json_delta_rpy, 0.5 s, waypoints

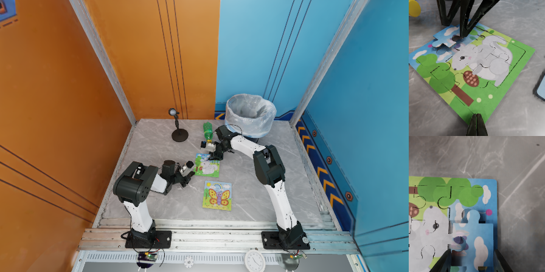R 435 21 29, 8 54 -84, 99 -11 2, 41. L 326 122 17, 49 -71 -51, -83 -56 -1, 0. Camera -122 48 897, 64 1 -77, 1 -100 -1

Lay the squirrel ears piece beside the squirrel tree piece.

{"right": {"position": {"x": -4.6, "y": -0.1, "z": -2.0}, "rotation": {"roll": -0.1, "pitch": 1.7, "yaw": 0.2}, "grip": 0.40}, "left": {"position": {"x": -7.7, "y": 4.8, "z": -13.4}, "rotation": {"roll": 1.5, "pitch": 3.4, "yaw": 1.0}}}
